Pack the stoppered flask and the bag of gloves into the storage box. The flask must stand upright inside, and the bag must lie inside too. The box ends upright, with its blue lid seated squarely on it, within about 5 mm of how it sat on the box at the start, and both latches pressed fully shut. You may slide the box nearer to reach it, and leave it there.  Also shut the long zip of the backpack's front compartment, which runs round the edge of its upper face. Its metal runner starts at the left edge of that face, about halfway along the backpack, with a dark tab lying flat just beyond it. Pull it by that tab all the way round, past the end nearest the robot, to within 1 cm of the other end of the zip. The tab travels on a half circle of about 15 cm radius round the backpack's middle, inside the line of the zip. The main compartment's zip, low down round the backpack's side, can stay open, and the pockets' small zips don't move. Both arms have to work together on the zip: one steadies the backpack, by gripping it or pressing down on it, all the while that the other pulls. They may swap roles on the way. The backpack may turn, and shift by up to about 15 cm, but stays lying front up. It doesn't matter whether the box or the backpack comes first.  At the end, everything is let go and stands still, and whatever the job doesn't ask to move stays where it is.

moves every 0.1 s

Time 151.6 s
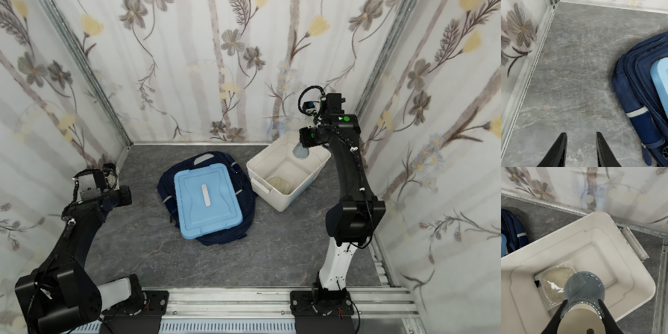C550 R547652405484578561596499526028 L380686369487571569598500519030

R494506502497503499500
R492505502497503499500
R492504502498503499500
R495504502498502498500
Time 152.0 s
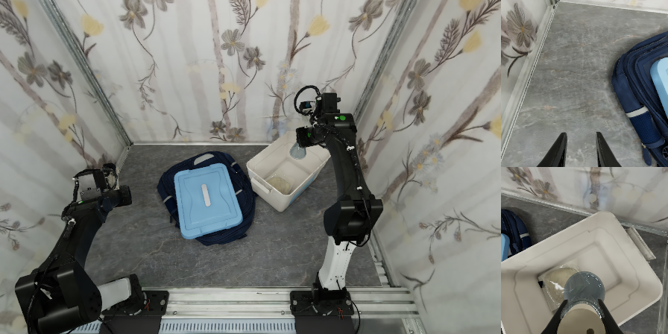C550 R545652405484579560597500526028 L380686369487571569598500519030

R498504502498502498500
R501504502498502498500
R501504502498502498500
R501505501498502498500
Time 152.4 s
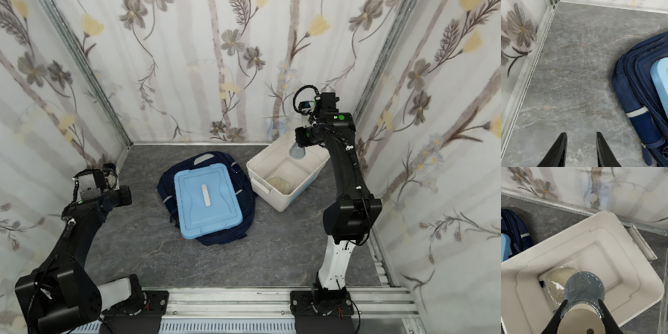C550 R544652406484579559597500526028 L380686369487571569598500519030

R501504501499502498500
R501504501
R501503501
R501503501
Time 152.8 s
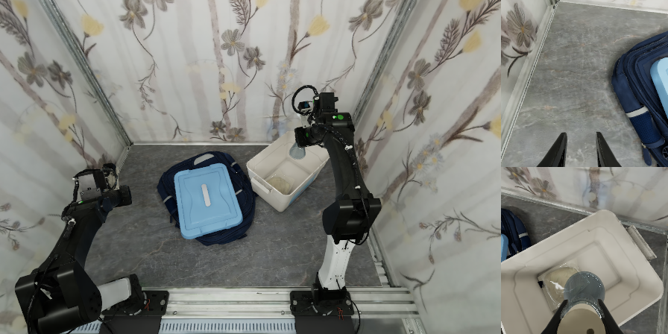C550 R544653406486579559597499525028 L380686369487571569598500519030

R500503500
R500502500
hold
hold
hold
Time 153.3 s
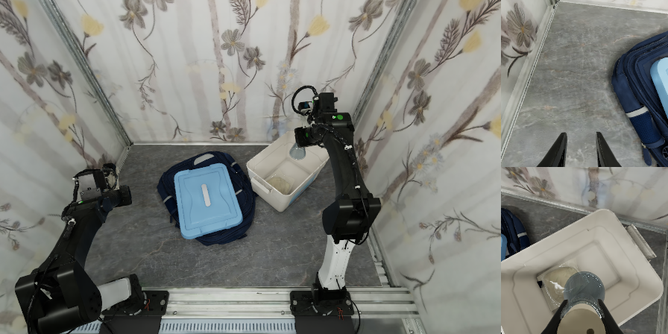C550 R544653406486580559597499524028 L380686369487571569598500519030

hold
hold
hold
hold
R502508506
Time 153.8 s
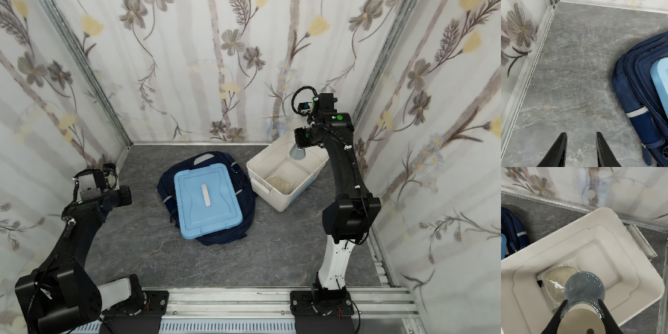C550 R544654406486580558597499524028 L380686369487571569598500519030

R503518512
R506529518
R508531524
R508532528
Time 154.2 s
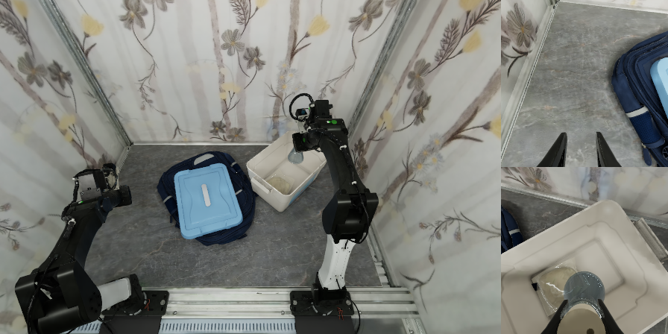C550 R544662408486581557597500524028 L380686369487571569598500519030

R509534530503500500500
R510536529
R509535528503499500500
R508536525503499500500
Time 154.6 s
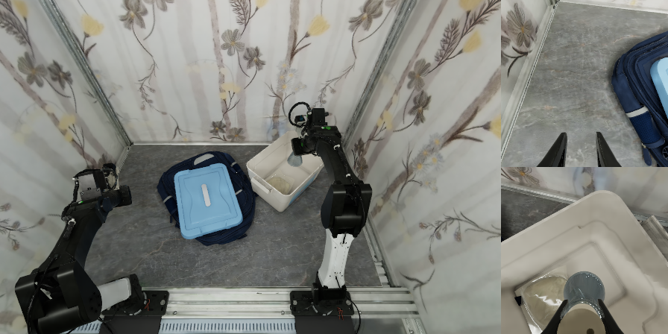C550 R547677416487582556597499523028 L380686369487571569598500519030

R506537523504498500500
R505533520504498501500
R504532518504498501500
R504529517504498501500
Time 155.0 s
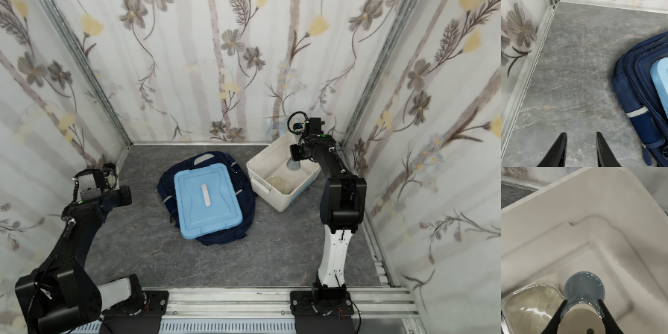C550 R548690421487582556597499523028 L380686369487571569598500519030

R503526515504498501500
R503521513503498501500
R503517510503499501500
R503513507
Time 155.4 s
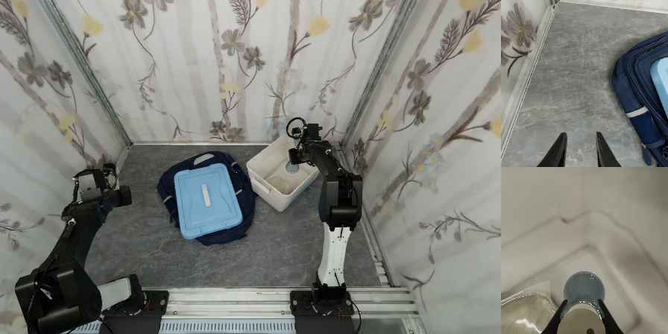C550 R548697423487581558597499523028 L380686369487571569598500519030

R503512505
R503510504
R503510504
R503511503
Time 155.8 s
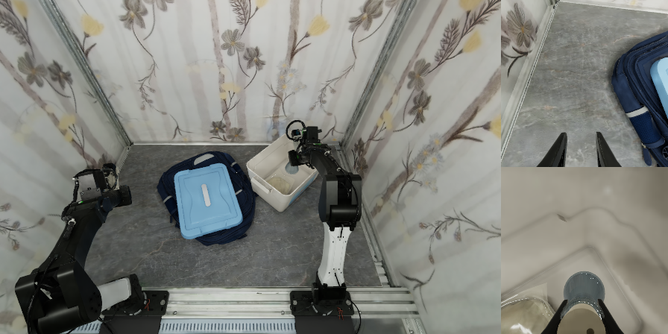C550 R548700424487580559597499523028 L380686369487571569598500519030

R503512503
R503512502
R503510502
R503508502
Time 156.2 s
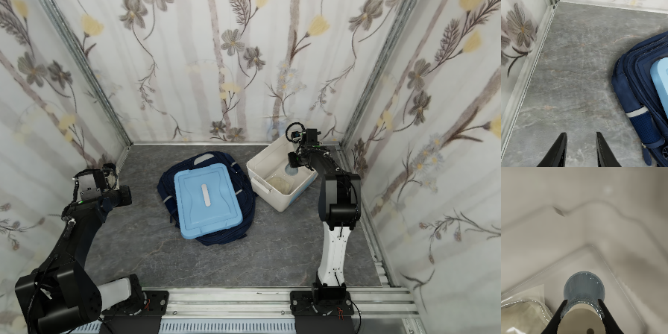C550 R548702424487580559597499523028 L380686369487571569598500519030

R503505502
R503504502500499500532
R503504501499499500532
R503505500499499500518
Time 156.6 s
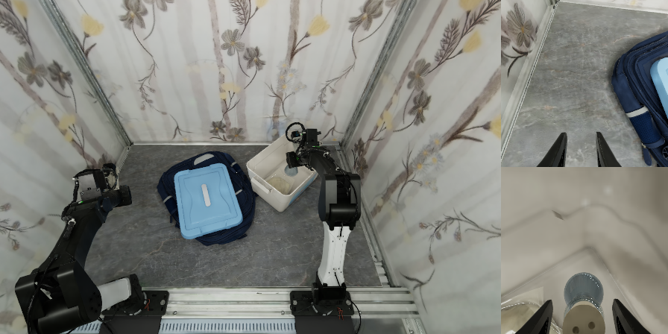C550 R548702424487579560597498523059 L380686369487571569598500519030

R503505499
R502504499
R501503499
R499502499
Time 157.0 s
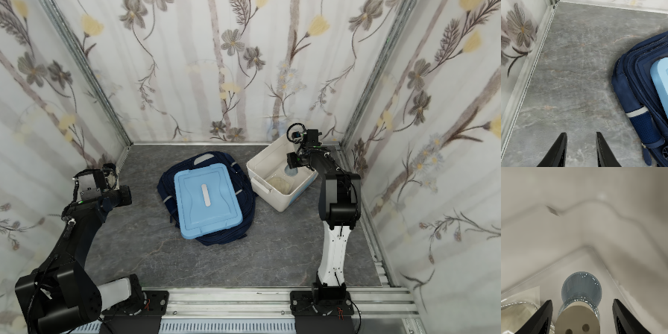C550 R549703424487579559597498524059 L380686369487571569598500519030

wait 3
R500492497
R501484495
R502467491
R503449489
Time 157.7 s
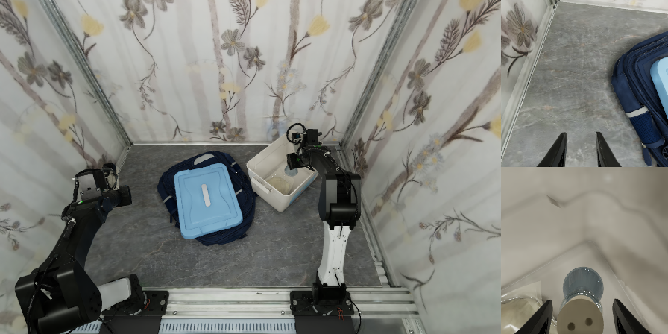C550 R549703423486582556597499524059 L380686369487571569598500519030

R504427486
R505411483504500501500
R504426485504500501500
R502429480
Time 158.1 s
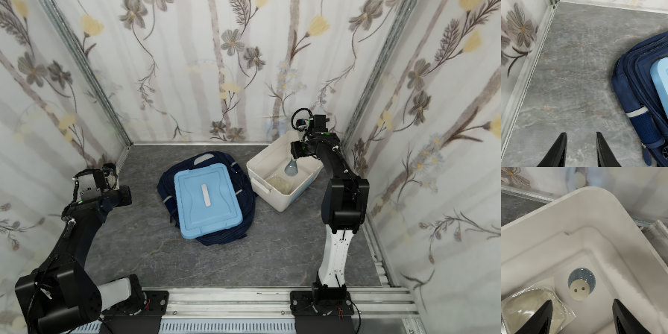C550 R550682422486579560597499524059 L380686369487571569598500519030

R500435474
R487445471499500500500
R475453469501500500500
R467468466501500501500
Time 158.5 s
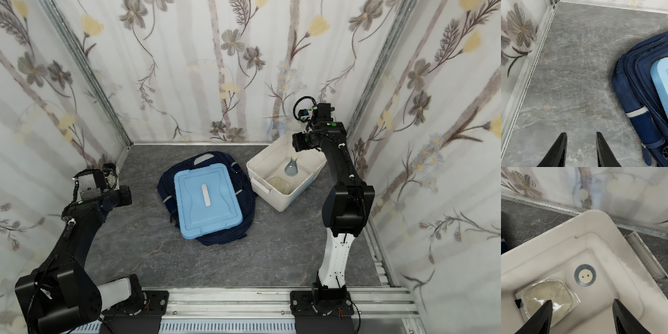C550 R547668416485578560597499525059 L380686369487571569598500519030

R459479468502500501500
R459486472503502501500
R461489477505504501500
R474486487507505501500
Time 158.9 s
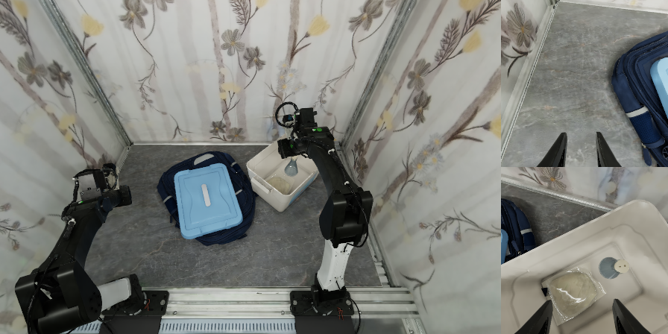C550 R532669407482580557596500529059 L380686369487571569598500519030

R474483489509505501495
R473481489510505502495
R466482485510505502500
R472480488509504502500
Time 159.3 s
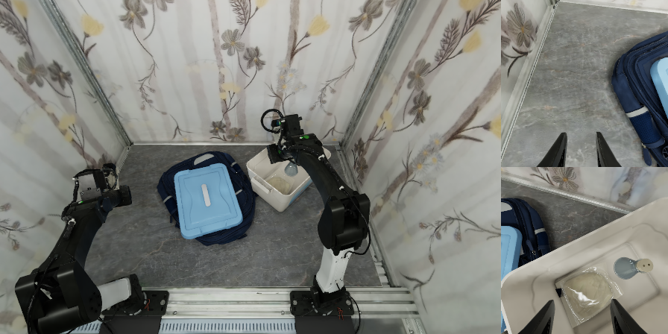C550 R521670403482578560595500530055 L380686369487571569598500519030

R472480489510505502500
R473481489510505503500
R468484486510505503500
R473482488509504503500
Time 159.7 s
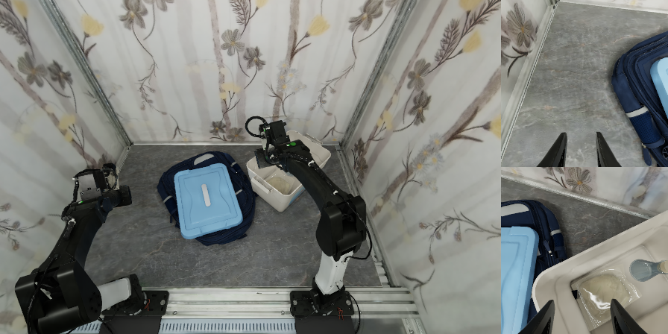C550 R510671399481576562595499531055 L380686369487571569598500519030

R473480490509505503495
R474480490510506503495
R468482486510506503500
R474484487509505503500
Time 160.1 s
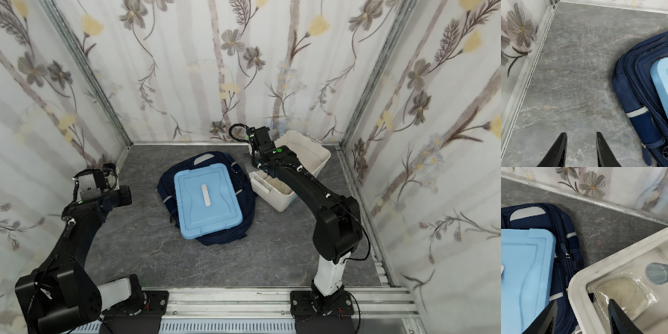C550 R498671395480574565595498531050 L380686369487571569598500519030

R475482488509506504500
R475482490509506504500
R469483488509506504500
R474485489508505503500
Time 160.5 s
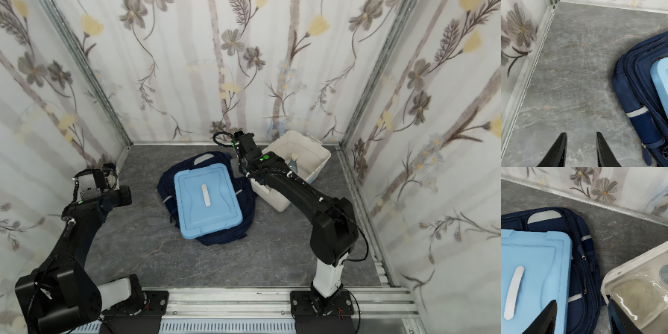C550 R487670390479570568595498532050 L380686369487571569598500519030

R474488490508505503495
R473490492508506503495
R466493491508506503495
R471494493507505503500
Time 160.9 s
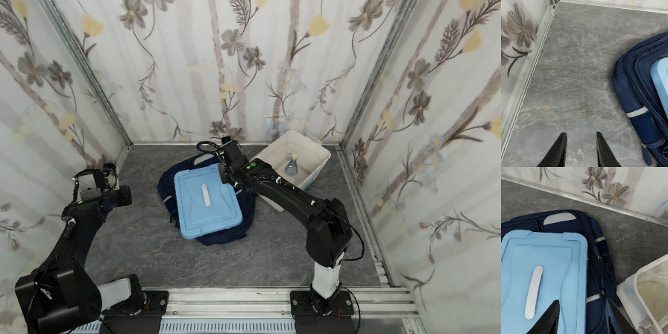C550 R477671385478568570595497532045 L380686369487571569598500519030

R471491494507506504500
R471488495508507505500
R464487493509506505500
R470488493508505504500
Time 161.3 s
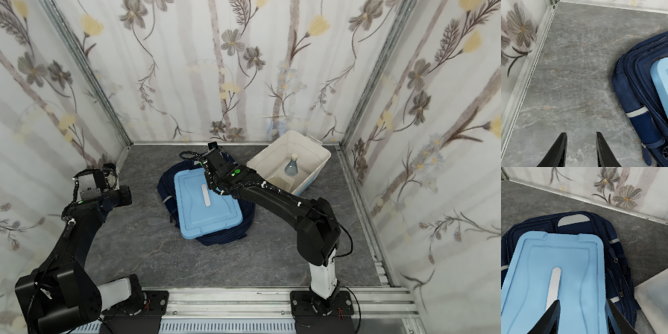C550 R466672382478566572595497532044 L380686369487571569598500519030

R473497495507505504500
R476503497507506504500
R471509496508506505500
R476505497507505504500
